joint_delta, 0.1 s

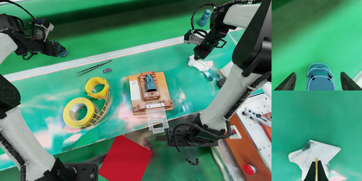R joints -14 121 88 -56 -2 -58, 349 -443 26, 3 3 -100, 47 -88 -1, 4. L joints 22 141 116 -33 28 37, 596 247 52, 52 -41 -75, -61 -79 1, 75. Camera 51 -18 559, 36 -11 -93, -28 -96 1

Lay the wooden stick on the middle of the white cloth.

R500500500500500500496 L500502498501499503501
